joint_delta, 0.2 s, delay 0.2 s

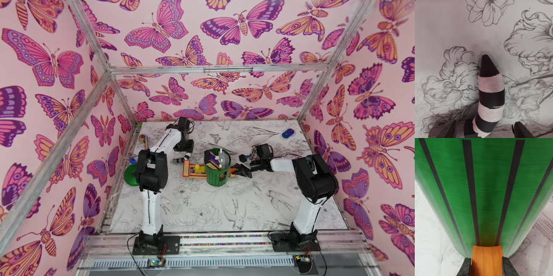R joints 15 111 54 -1 -64 -56, 329 -65 63, 0 93 -37, 100 0 0, 28. L joints -13 125 104 -56 0 -5, 463 196 63, 22 -5 -97, -15 -99 2, 55. Camera -105 73 888, 62 0 -78, -2 -100 -1

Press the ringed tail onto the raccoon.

R497499500501501500472 L497506466556519507501
